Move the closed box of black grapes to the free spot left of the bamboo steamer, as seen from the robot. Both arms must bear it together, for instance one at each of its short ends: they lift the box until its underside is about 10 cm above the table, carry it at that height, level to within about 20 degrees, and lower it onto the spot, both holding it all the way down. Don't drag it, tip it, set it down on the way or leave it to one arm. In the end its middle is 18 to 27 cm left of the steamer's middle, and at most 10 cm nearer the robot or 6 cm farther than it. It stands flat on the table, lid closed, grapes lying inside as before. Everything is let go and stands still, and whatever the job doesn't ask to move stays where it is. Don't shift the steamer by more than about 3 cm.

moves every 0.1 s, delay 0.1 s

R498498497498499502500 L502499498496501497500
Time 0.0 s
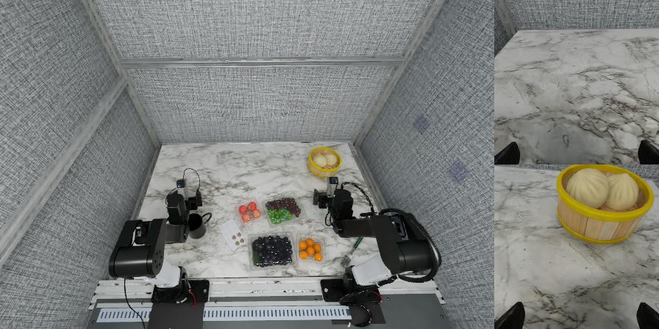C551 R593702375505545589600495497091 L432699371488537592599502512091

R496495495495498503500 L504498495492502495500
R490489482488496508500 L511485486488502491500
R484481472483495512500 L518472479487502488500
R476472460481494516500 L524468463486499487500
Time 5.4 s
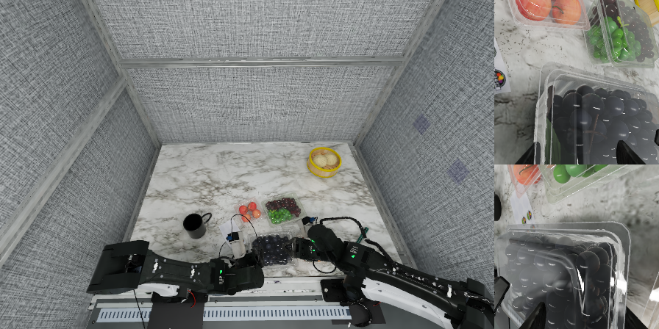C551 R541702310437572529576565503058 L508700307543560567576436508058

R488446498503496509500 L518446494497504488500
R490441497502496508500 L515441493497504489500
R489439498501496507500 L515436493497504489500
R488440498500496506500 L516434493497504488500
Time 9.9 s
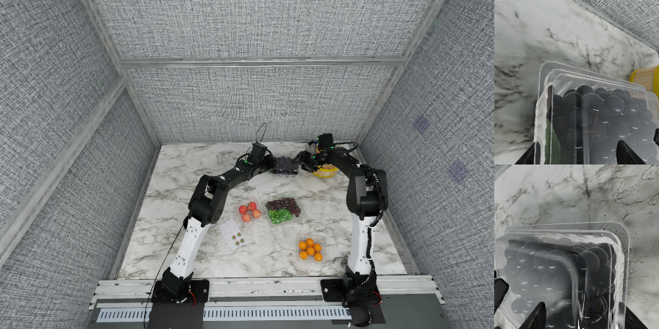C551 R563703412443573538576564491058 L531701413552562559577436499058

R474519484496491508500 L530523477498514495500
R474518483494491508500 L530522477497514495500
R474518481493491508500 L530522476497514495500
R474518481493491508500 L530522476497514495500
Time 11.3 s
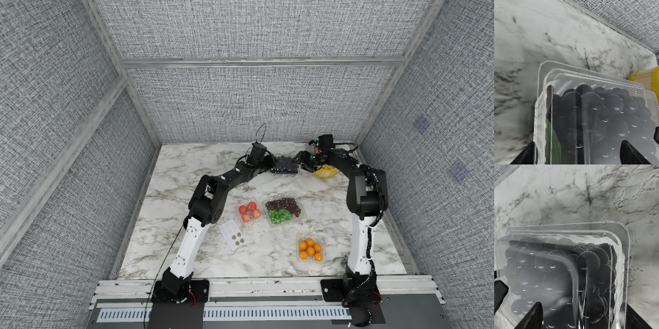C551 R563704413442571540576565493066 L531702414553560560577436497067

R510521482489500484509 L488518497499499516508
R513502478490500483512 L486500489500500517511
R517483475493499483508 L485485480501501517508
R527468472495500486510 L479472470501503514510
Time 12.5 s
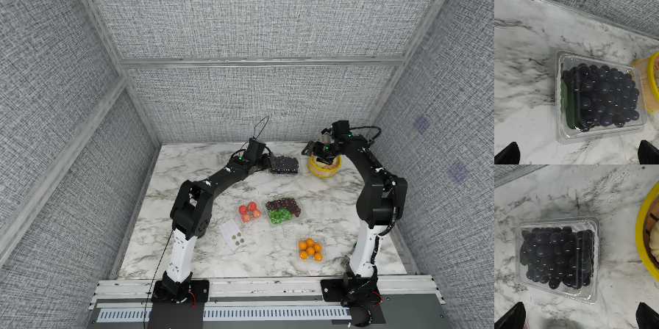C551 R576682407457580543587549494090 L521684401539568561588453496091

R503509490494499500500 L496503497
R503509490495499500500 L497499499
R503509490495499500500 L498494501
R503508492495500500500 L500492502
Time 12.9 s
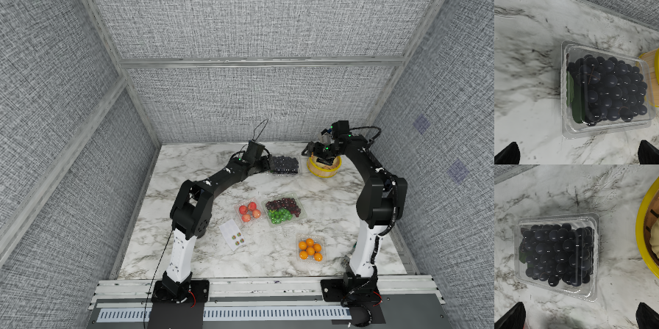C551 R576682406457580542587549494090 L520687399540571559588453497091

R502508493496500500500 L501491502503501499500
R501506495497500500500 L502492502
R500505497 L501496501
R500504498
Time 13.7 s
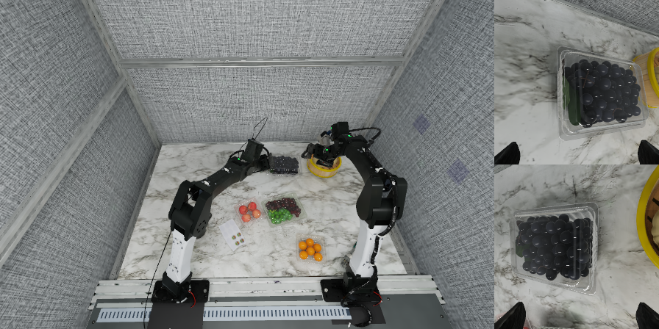C551 R576684404457582538587549493090 L520685400541569560588452495091

hold
hold
hold
hold
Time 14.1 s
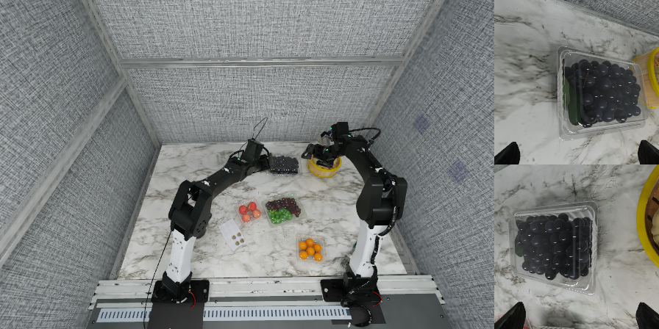C551 R576684404457582538587549493090 L520685400541569560588452495091

hold
hold
hold
hold
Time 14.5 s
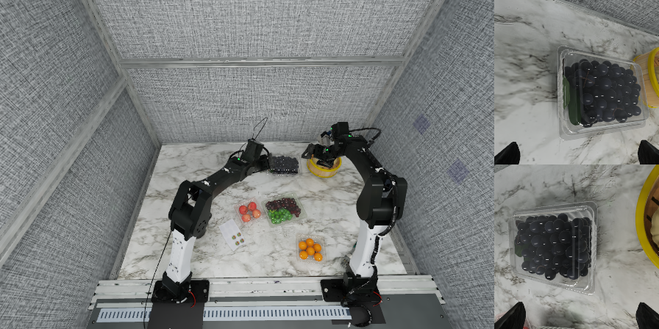C551 R576684404457582538587549493090 L520685400541569560588452495091

hold
hold
hold
hold
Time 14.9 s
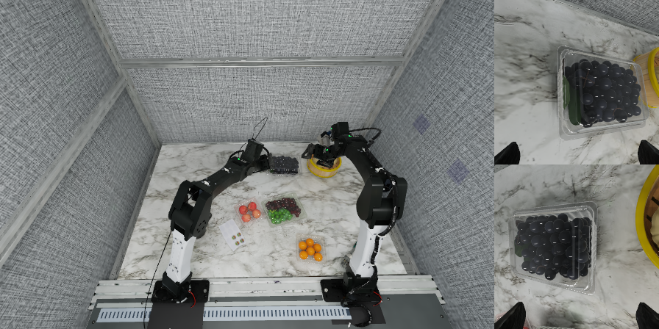C551 R576684404457582538587549493090 L520685400541569560588452495091

done
